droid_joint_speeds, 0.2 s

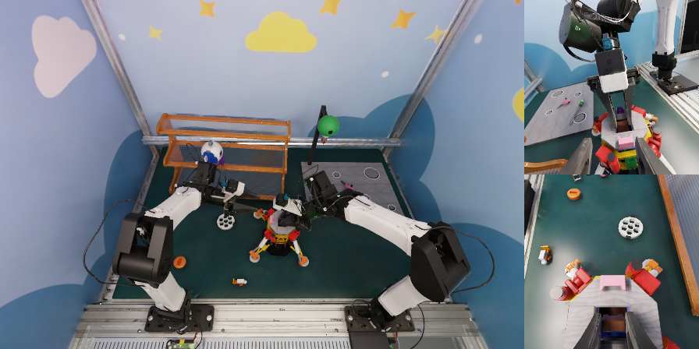R joints 33 89 64 -30 -34 -41, 267 -14 155, 8 71 -70, 100 -10 1, 21. L joints -10 95 61 -26 83 69, 285 82 228, -12 -99 -10, -97 14 -18, 42. Camera -138 74 882, 64 -2 -77, 0 -100 2

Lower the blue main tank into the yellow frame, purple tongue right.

[0.00, 0.00, 0.00, -0.01, 0.00, 0.00, 0.92, 0.00, 0.00, 0.01, 0.00, 0.00, 0.01, 0.55]
